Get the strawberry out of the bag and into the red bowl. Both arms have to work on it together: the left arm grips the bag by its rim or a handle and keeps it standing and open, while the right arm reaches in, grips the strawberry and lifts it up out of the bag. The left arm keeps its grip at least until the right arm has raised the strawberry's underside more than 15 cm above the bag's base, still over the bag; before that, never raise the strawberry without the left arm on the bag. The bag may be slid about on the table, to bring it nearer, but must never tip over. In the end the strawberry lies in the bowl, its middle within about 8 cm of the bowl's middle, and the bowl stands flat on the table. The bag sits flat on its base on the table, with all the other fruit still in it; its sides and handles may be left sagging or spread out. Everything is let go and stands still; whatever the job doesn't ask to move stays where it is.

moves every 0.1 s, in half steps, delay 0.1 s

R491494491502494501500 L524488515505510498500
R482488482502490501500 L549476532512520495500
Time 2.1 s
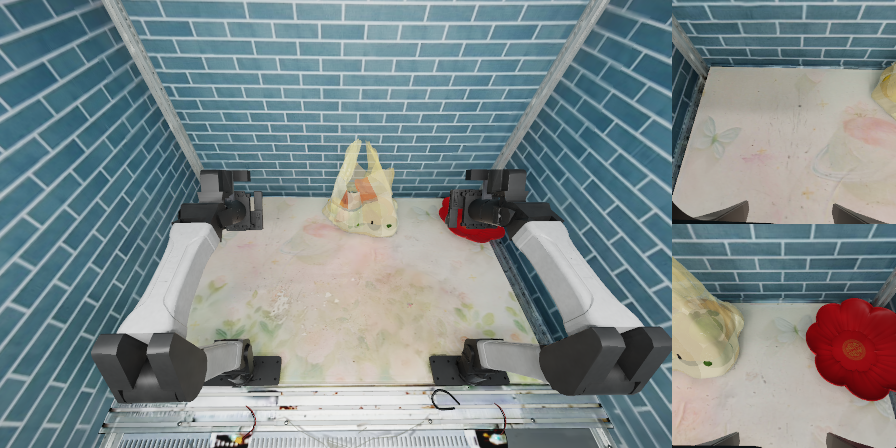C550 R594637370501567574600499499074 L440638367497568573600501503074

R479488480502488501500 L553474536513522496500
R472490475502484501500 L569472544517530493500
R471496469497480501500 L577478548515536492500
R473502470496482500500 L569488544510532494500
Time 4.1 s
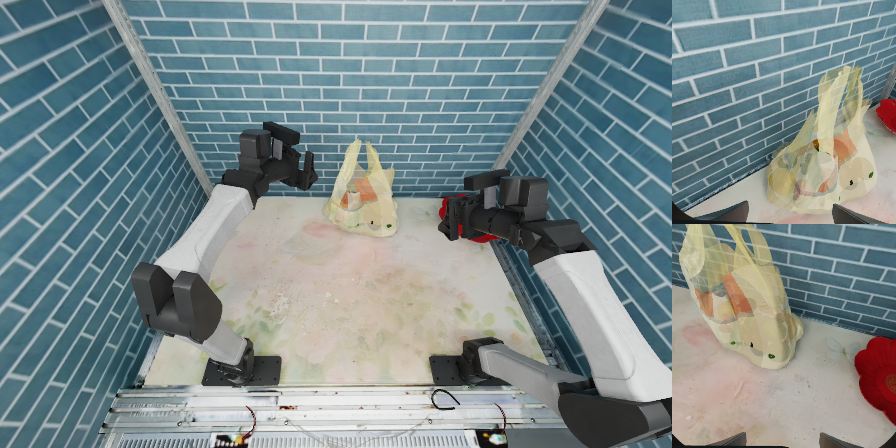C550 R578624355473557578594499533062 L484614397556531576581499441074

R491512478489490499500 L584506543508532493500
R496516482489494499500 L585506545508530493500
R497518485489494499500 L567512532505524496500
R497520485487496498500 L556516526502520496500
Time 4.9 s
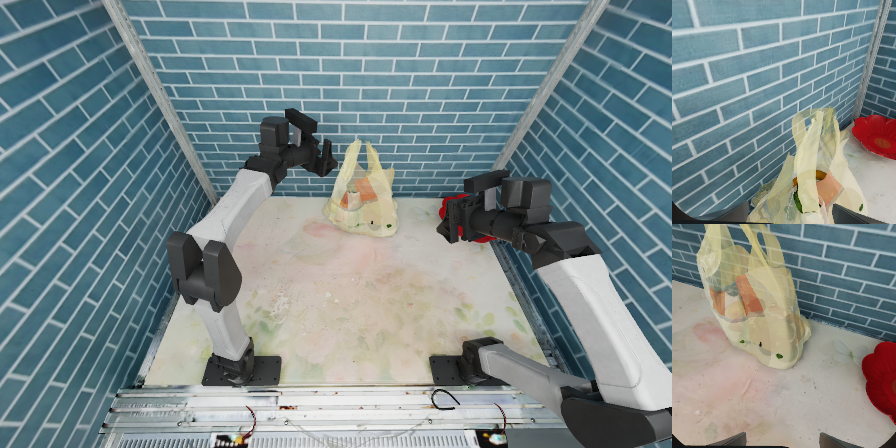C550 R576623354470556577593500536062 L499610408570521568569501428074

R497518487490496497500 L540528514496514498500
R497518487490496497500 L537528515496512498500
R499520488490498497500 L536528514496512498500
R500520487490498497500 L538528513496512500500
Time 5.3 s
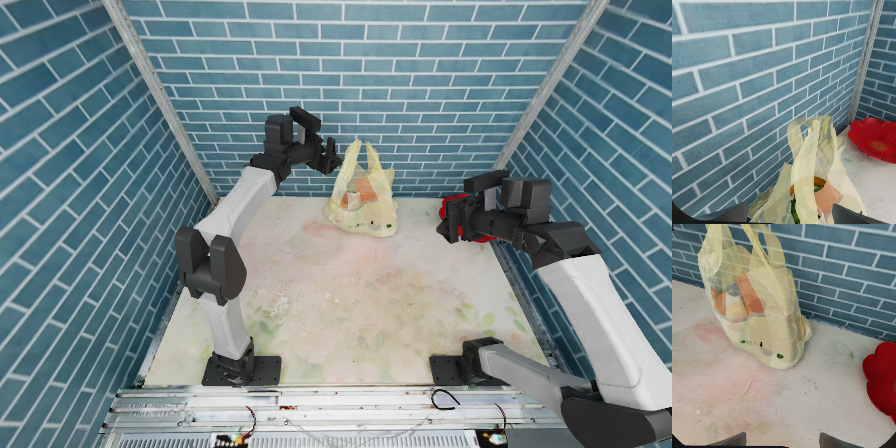C550 R576623354470556577593500537062 L502610410573519566567501426074

R500520487490498497500 L537528512496512500500
R500518487490498497500 L532530507494510499500
R500520487490498497500 L525534504493508501500
R500520487490498497500 L523534503493508501500
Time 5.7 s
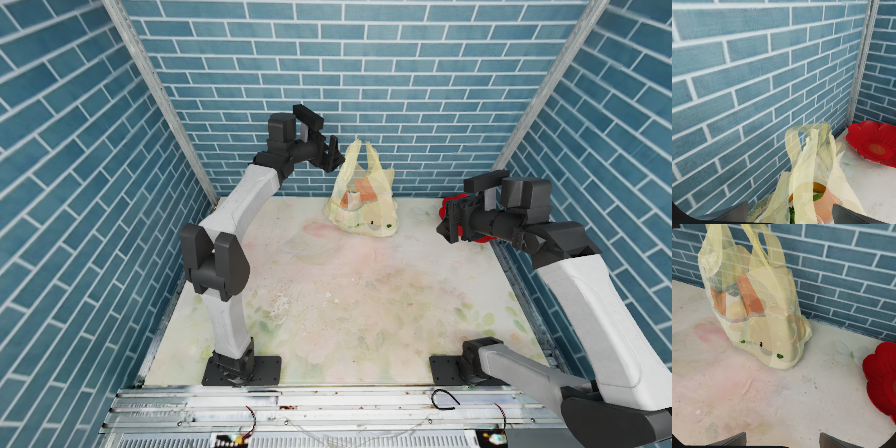C550 R576623354470556577593500537062 L504609412574517565565502424074

R499520488490498497500 L521536502493508501500
R500520487490498497500 L521536502493508501500
R502520487490498497500 L521536504493508501500
R502520487490498497500 L521536504493506501500
R500520487490498497500 L521536504493506501500
R500520487490498497500 L521538504493506501500
R499520488490498497500 L521538504490506502500
R502520487490498497500 L521538504490506502500
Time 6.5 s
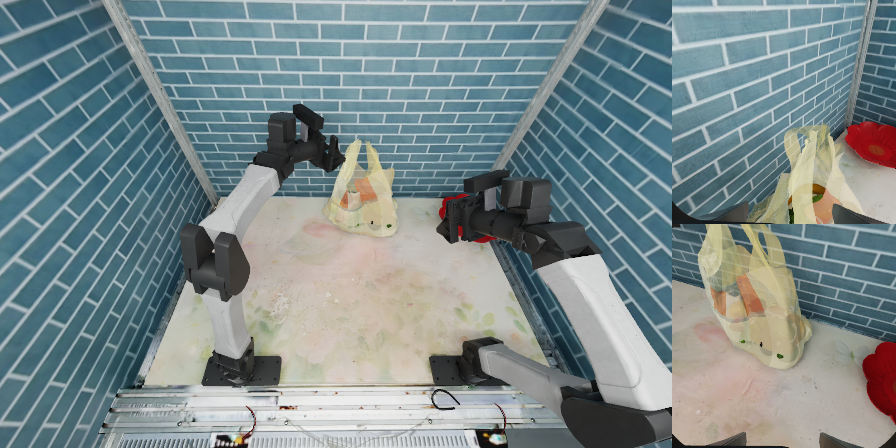C550 R576623354470556577593500537062 L504608412575517564565502424074

R502520487490498497500 L521540504490506502500
R500520487490498497500 L519540503490506502500
R500518487490498497500 L520540501490506502500
R502520487490498497500 L520542501490506502500
R500520487490498497500 L520542501490506502500
R500520487490498497500 L520542501490506502500
R500520487490498497500 L520540501490506502500
R501520489490498497500 L520542501490506502500
R502520487490498497500 L517538502490506502500
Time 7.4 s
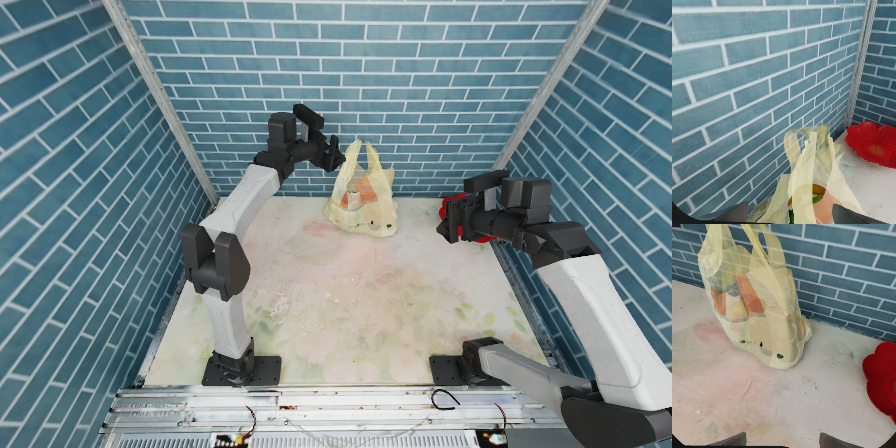C550 R576623354470556577593500537062 L505609412575517564565502424074

R501518489490498497500 L515536501490506502500
R501518489490498497500 L513532502493504501500
R501518489490498497500 L513530502493504501500
R500516491492498498500 L513530500493504501500
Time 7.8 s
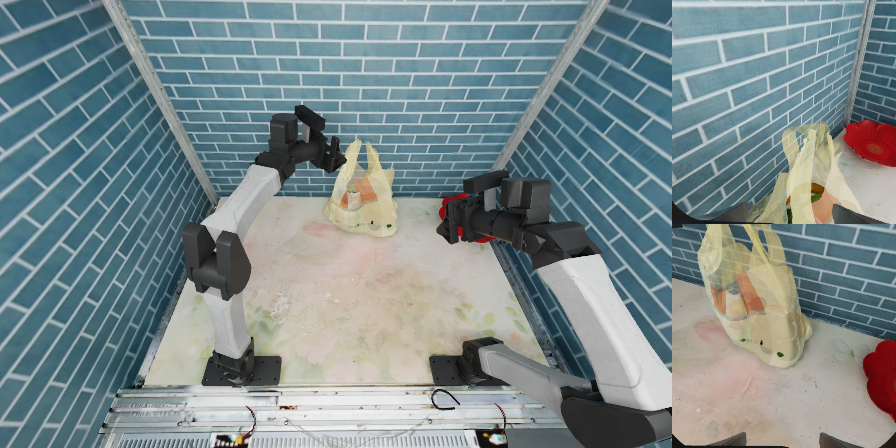C550 R576623353470557577593500537062 L505609412575517564564502423074

R500516491492498498500 L513530502493504501500
R500514491492498498500 L513530500493504501500
R500514491492498498500 L536534514493504501492
R500516491492498498500 L558538527493504501492
R499514493492498498500 L577540539493504501490
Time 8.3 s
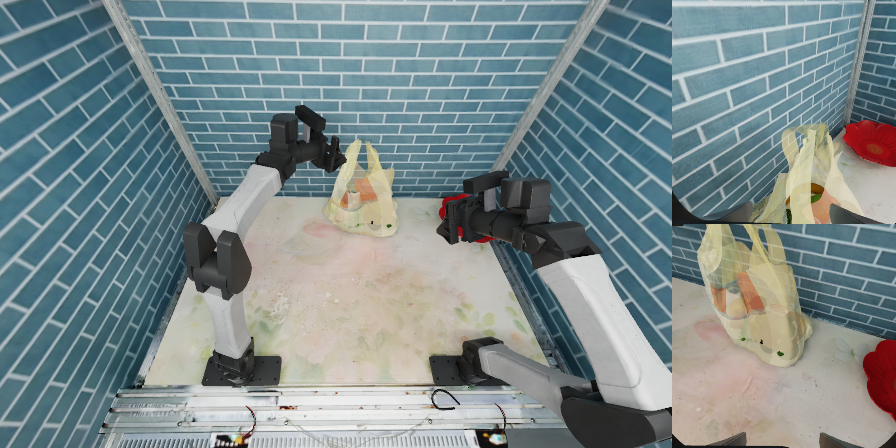C550 R576623353470557576593500537062 L507610413576517563564502423066

R499514493492498498500 L581542544492502503500
R500514491492498498500 L552536531490498502460
R499514493492498498500 L520534519489494503460
R499514493492498498500 L498536508487492504460
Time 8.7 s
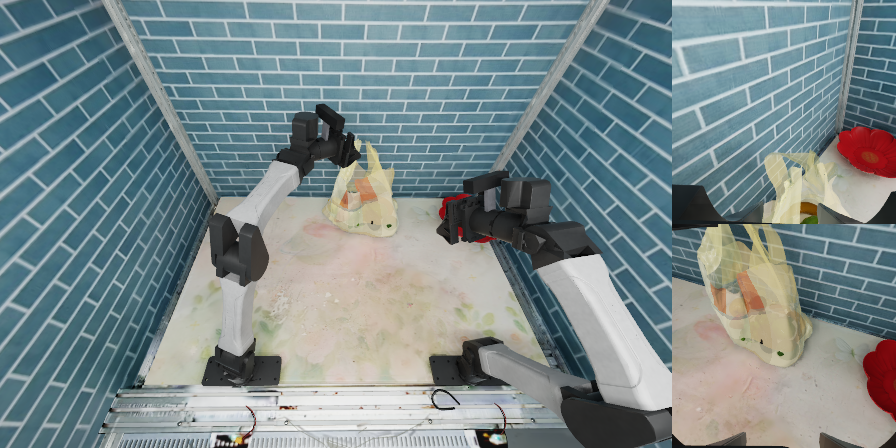C550 R576623353470557576593500537062 L519611417579515559559503420037

R499514493492498498500 L494534508487492504474
R499514493492498498500 L495534506487494503491
R499514493492498498500 L496532507489494503492
R499512493494498499500 L495532506489494503493
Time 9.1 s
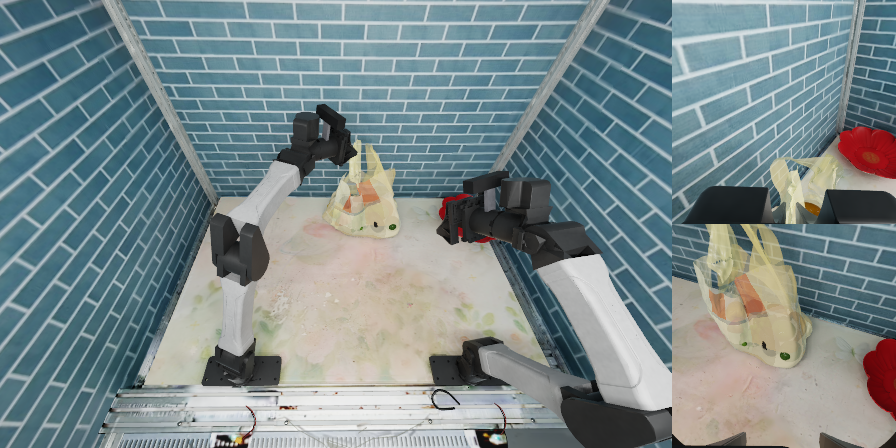C550 R576623353470558576593500537062 L519611418579515560560503420007

R500510496 L495532506489494503493
R498508499 L468530493489492503493
R498506499 L444528478489488503493
R497506501 L438526473489488503493
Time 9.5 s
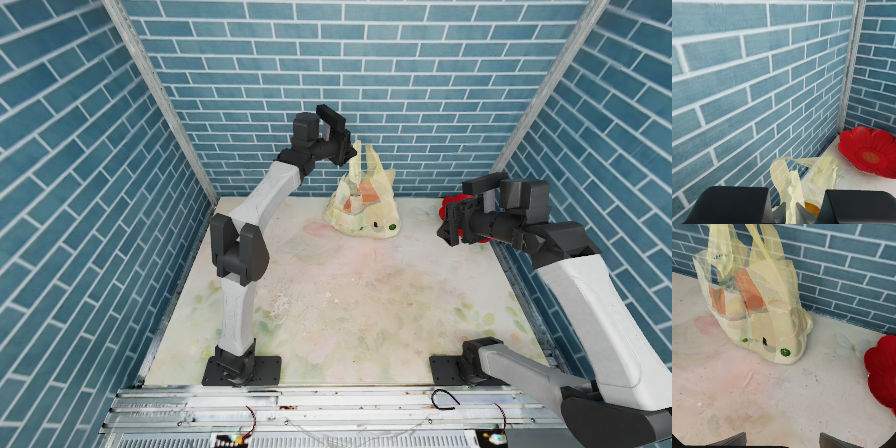C550 R576624352470559575593500537062 L519613417579516560560502420007

R497506501 L422506464492488503493
R497506501 L414480463500486500493
R497506501 L425476462503488499493
R497506501 L433474450503488499493
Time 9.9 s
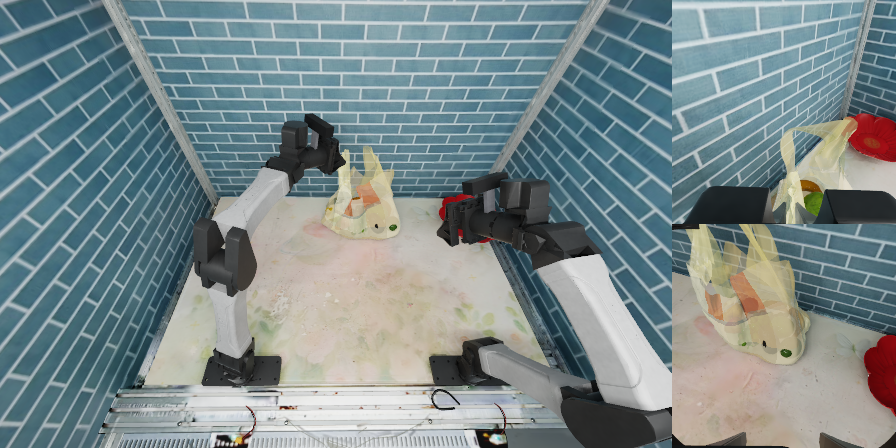C550 R576624352470559575593500537062 L509616412575521563564499424007

R497506501 L441480439503490499493
R500506500 L452494444500492500493
R500506500 L456494437500490500493
R500506500 L461494431500488500493
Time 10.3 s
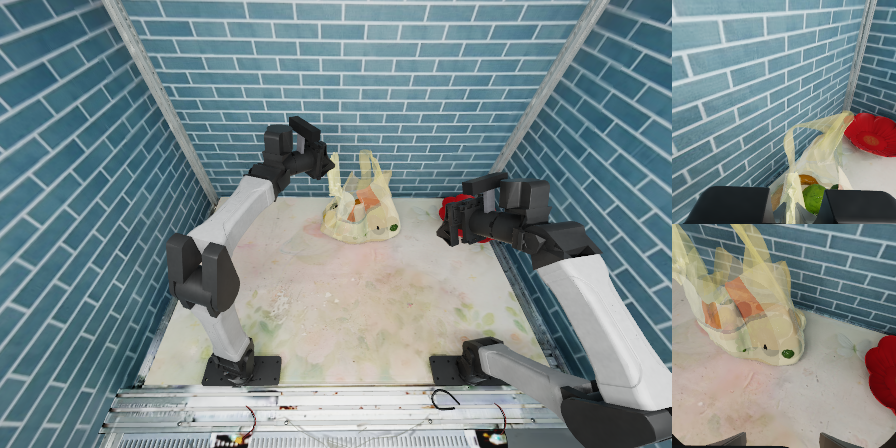C550 R576624352470559575593500537062 L501613403573520565567500426007

R500506500 L465502428497486501493
R502506501 L468498423498486499493
R502506501 L468500421498484499493
R500506500 L475508422496486500493
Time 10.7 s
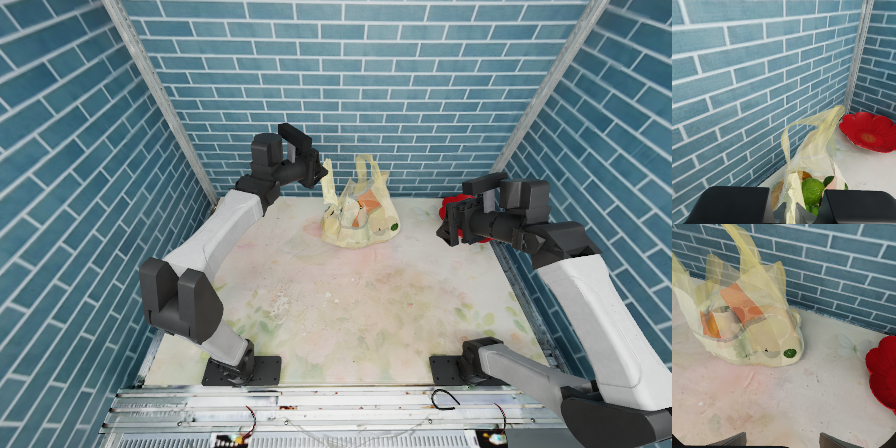C550 R576624352469559575593500538062 L496611392570518569570501428007

R487506498495498497492 L486510417496486500493
R475504496493498496493 L494514414493486501493
R472504497491498495500 L495524421490486502493
R474498498491502495496 L498528420487486503493
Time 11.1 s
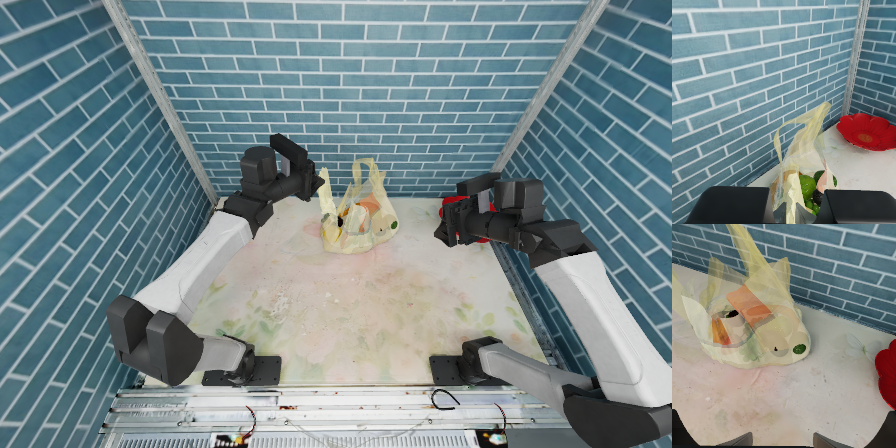C550 R572625351466561572590501543054 L495608379568516572573503431007

R479498498491506495493 L499538419484484505493
R483498498493508496500 L499546428483484507493
R479500496491508495496 L497554422480484508493
R477500497489510495494 L491562421479482510493
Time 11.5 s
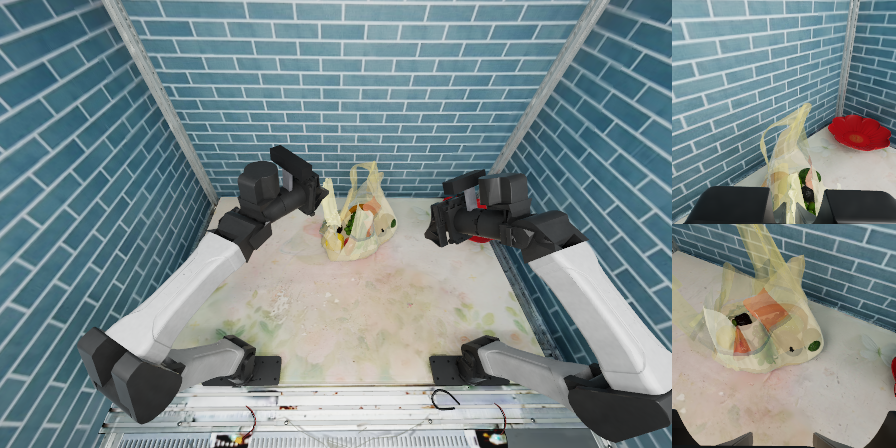C550 R566624350464564568589501546047 L498606367566514574574503433007

R482500500491508495500 L487564437479484510493
R479500501492510494496 L478578437476484512493
R479502498492510494493 L469592442472482515493
R470500498490508493496 L465606437471484517493
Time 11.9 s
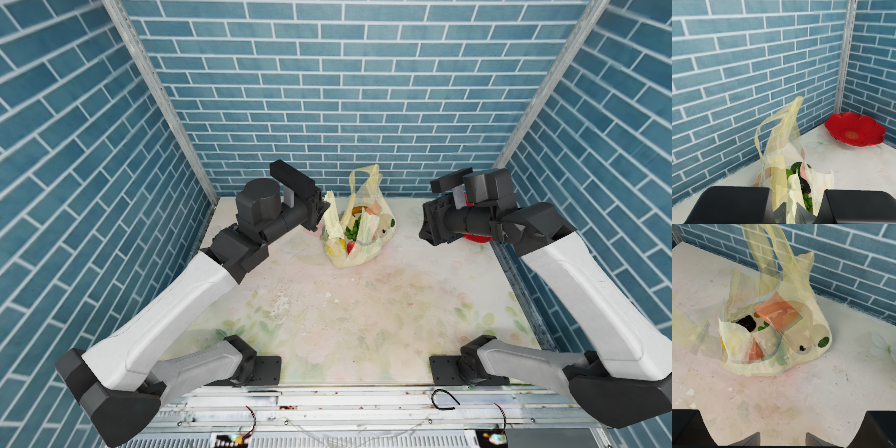C550 R560624349464568564588501548037 L498607357563515576577503436007

R474500498491506495500 L466614440468488519493
R484500501492510494500 L465616453467490521493
R496502503496510495505 L473602468469492520493
R496500503496510495495 L474592471473492518493
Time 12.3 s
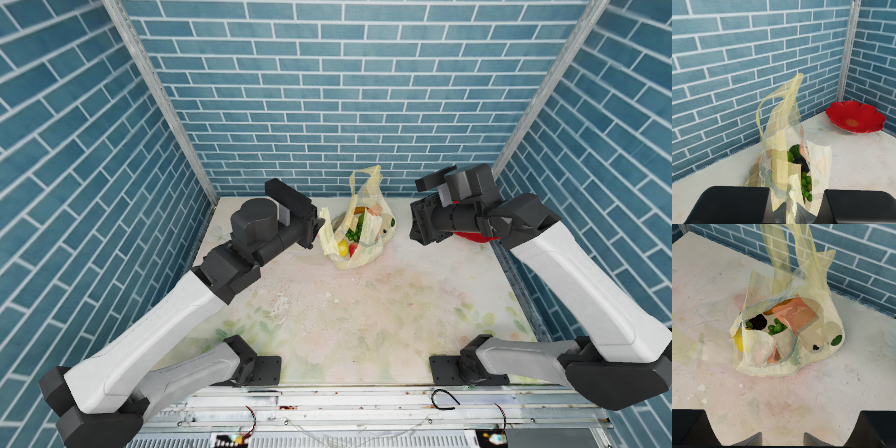C550 R554624348464571561586501550035 L496614349560521577579501438007

R496502503496510495495 L476576472479492514493
R494500504497508496500 L477568470482494513493
R494500504497508496500 L478562473483494511493
R498502504497508496500 L479560476483494511493
